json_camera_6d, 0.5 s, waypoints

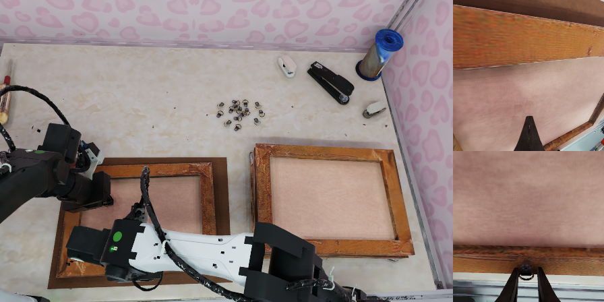R -185 251 780, -12 42 90, 99 -1 13, 22. L -270 116 837, 35 37 86, 93 -26 -26, 0. Camera 863, 9 -43 -90
{"right": {"position": [-0.185, 0.251, 0.780], "rotation": [-0.060, -0.906, 0.419, 0.991, -0.005, 0.131], "gripper": 0.022}, "left": {"position": [-0.270, 0.116, 0.837], "rotation": [-0.126, -0.891, 0.437, 0.930, -0.259, -0.261], "gripper": 0.000}}

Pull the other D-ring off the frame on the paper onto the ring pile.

{"right": {"position": [-0.178, 0.253, 0.785], "rotation": [-0.062, -0.897, 0.438, 0.996, -0.028, 0.085], "gripper": 0.000}, "left": {"position": [-0.283, 0.141, 0.844], "rotation": [-0.148, -0.855, 0.498, 0.953, -0.258, -0.161], "gripper": 0.000}}
